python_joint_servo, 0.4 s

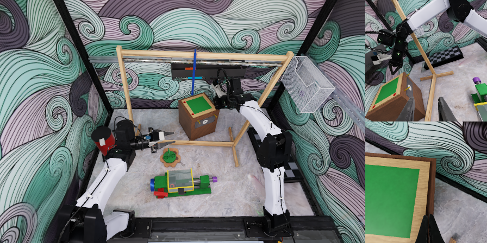R joints 14 128 125 -38 -11 -12, 581 -115 233, 68 37 -63, 50 -86 4, 0. L joints -6 68 46 7 69 42, 279 112 305, 24 -97 -9, -87 -17 -47, 30. Camera -128 68 888, 65 0 -76, -1 -100 0
right.servo_j([0.248, 2.226, 2.181, -0.660, -0.184, -0.201])
right.gripper.move(0.000)
left.servo_j([-0.103, 1.189, 0.809, 0.116, 1.203, 0.738])
left.gripper.move(0.030)

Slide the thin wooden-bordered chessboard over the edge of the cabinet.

right.servo_j([0.239, 2.248, 2.225, -0.660, -0.212, -0.181])
left.gripper.move(0.029)
